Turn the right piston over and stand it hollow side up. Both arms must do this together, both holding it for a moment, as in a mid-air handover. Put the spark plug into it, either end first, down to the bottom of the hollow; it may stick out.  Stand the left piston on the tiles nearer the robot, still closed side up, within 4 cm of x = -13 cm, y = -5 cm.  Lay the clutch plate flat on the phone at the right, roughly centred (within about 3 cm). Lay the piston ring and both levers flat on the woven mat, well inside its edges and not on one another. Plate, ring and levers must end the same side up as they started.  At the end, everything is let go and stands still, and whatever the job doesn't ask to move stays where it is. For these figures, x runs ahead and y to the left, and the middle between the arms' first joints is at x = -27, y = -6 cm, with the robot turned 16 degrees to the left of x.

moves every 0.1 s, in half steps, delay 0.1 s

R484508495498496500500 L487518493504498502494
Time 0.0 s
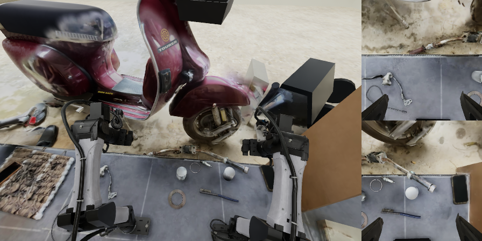C547 R581642338508588546599497490092 L433642353505587549600500490092

R467518488496492500500 L475538488506494502494
R432536474492484501492 L452568471512488503484
R405544462492480501492 L437586460518488505487
R387548455492476499490 L430602448520488507481
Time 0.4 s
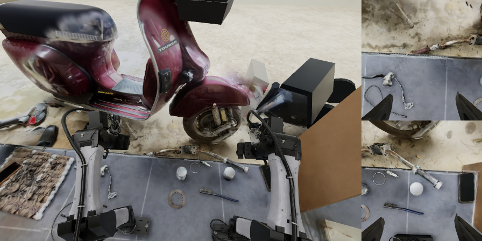C547 R571648335502591541600498501085 L425653351498584554600502499074

R381554454492478499493 L433608450520490507486
R381560454490480499490 L435612452520492507480
R383564456488482499493 L437616454520494505486
R385564456490484501490 L441616458520496505482
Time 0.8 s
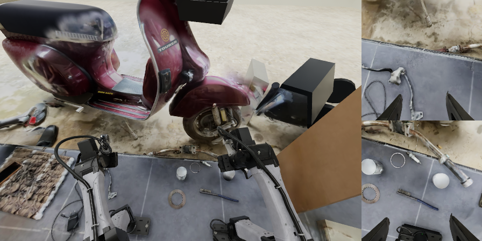C547 R548659327495595532597498522072 L410674342486576564599507514048

R383564456490484501493 L445616462520498505488
R383562456488484501490 L462616472510500499488
R381564458486484501493 L479614479502502496493
R379572458484484499490 L495598492493502492500
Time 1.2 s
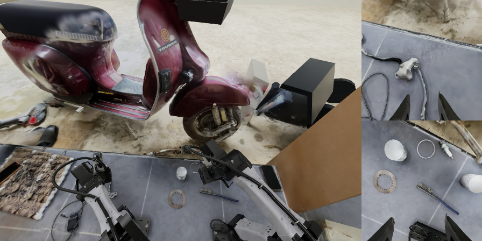C547 R526670319489596524592500539060 L399694336479571568597508522031

R379574454484482499493 L506590496487502489500
R377572452484480501490 L508564499487500493500
R376572450482478501493 L504544500490498497500
R378578448482478501491 L502522502
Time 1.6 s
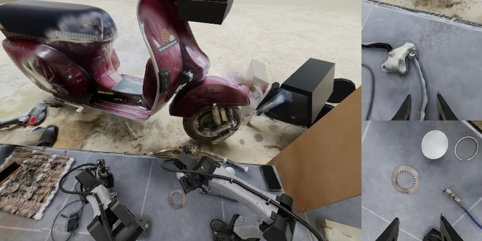C547 R505682312487598515585503553047 L400707335482576562597504522031

R378580448482476501494 L500510502
R401588458486482497494
R424596469491486491500
R453588483499494490500 L502500504
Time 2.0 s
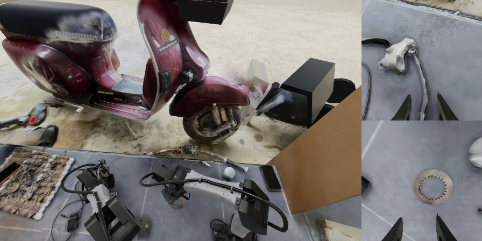C547 R489699305490599505578504563039 L399708335482578560597504523031

R477580491503500490500 L502500504
R496562498505502490500 L504500502
R506550500505504490500 L504500502
R504530500506502494500 L504500502
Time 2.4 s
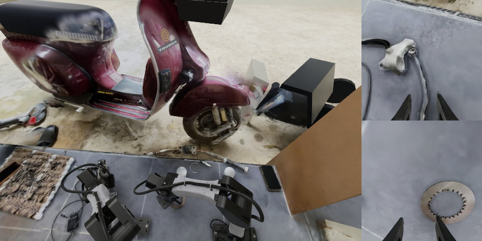C547 R485710304495600505577501564039 L399708335482577561597504523030

R502516500
R500510500
R500508500
R500508500
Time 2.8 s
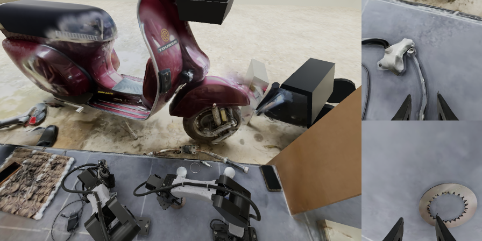C547 R486710305495600506577500563039 L400709335482578561597504523030

R502508500
R500508498
R500508498
R500508498
R502510498
R502508500
R502508500
R500506500
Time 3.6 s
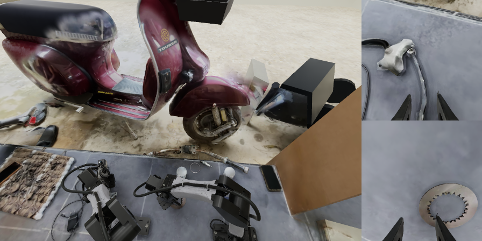C547 R486711304496600507578499563039 L400708335482577561597504523030

R500506500
R500506500
R500504500
R500504500
R500504500
R500504500
R500504500
R500504500
R500504500
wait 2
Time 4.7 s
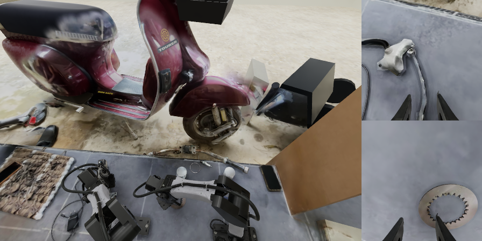C547 R486711305496600507578498563039 L400708335482577561597504523030

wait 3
R504514498500500498500 L494512502498500498500
R506528498500500496500 L488526503496500498500
R510536497497500492500 L492538499492498495500
R514534497497500488500 L499542492489498491500
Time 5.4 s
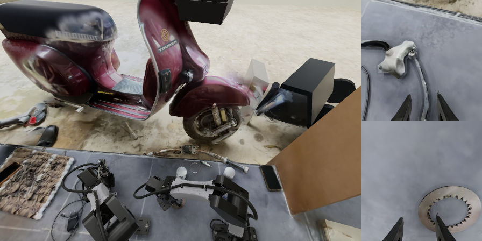C547 R486715304498600507577497563039 L399711336483578560597504523030

R512530497495500488500 L503538490487498491500
R512530497495500490500 L503536488487498491500
R510526497495500490500 L505536488487498491500
R510528495495500490500 L507536487487500491500
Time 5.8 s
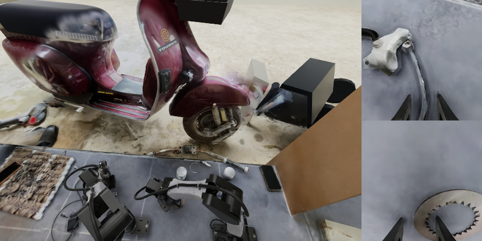C547 R488719304503600505577494563039 L400716335487582556597500523030

R510526495495500490500 L507532487489500491500
R510526495495500492500 L505528490489500491500
R510526495495500492462 L503520492492500495470
R510526495495500492462 L503520490492500495470
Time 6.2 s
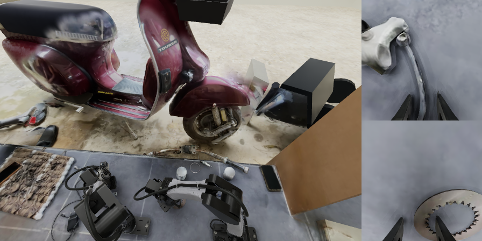C547 R488719304504600507577493563021 L400718335488583554597499523011

R510524493493500492480 L507518489493500492489
R510522493493500492480 L509520487491498493490
R510522493493500492480 L509520487491498493490
R510522493493500492490 L509520487491500493490
R510522493493500492490 L509520487491500493490
R510522493493500492490 L509520487491500493490
R510522493493500492490 L509520487491498493490
R510522493493500492490 L509520487491498493490
R510522493493500492490 L509520487491500493490
R510522493493500492490 L509520487491500493490
R510522493493500492490 L509520487491500493490
R510522493494500494490 L509520487491498493490
R506496496496500502490 L507492489500500502490
R500468496501500510490 L507464489509500511490
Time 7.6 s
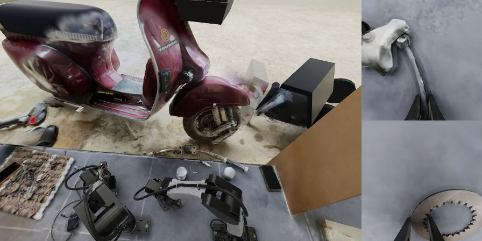C547 R488719304504600507577493563021 L400718335489583554597498523010

R492420501508500526490 L500414494526500530490
R482370505515500541490 L486372505541500545490
R481328515524500561490 L454376501537492542490
R495318520527500568490 L427400493528486530490
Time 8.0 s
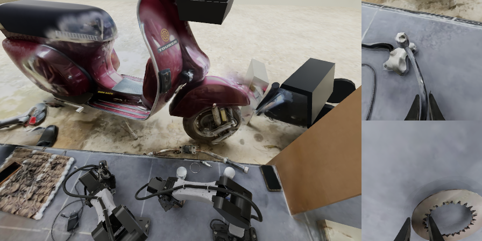C547 R486705305488598514578501563021 L398700335471566569596515525010

R552354529519510547490 L389444483513476509490
R595390536510518523490 L359454487508472501490
R631438541502524504490 L341466488504470496490
R639464539500524500490 L339476485504470494490
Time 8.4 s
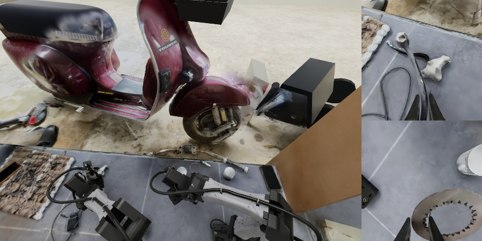C547 R499686310473593524583510555021 L379698331460566564590512543010

R645480537498522498490 L337474485504468494490
R645482535500518500490 L333476483504466494490
R642484533500514500490 L330476481504464494490
R640484531500512500490 L328480475504462494490
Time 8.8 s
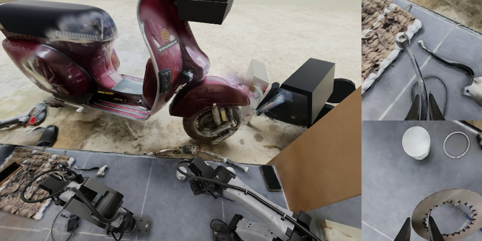C547 R526685317482595526593508537021 L354698328455569557582507557010

R640486529500510498490 L326482471501460492490
R638488529500506498490 L327488467499458490490
R636490527502504498490 L327490465499456490490
R634486531504502498490 L327490463499456490490
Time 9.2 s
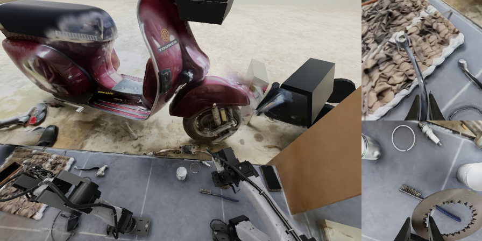C547 R552685323490596525598505519021 L328698326450573547570501572010

R632484533504502496490 L327490459499456490490
R635478541506502496490 L325492459499454492490
R637474545508504495490 L329498459498456494490
R641474547508506493490 L333506457498458494490
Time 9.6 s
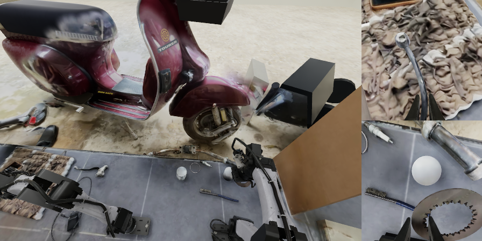C547 R577687327495598521600503507021 L302699322448578536554497584010

R644474549507508491490 L367530461496462494490
R648472550509510491490 L399550463492464495490
R652476548509512489490 L444558470490472495490
R653480546507514487490 L468554474492480497490
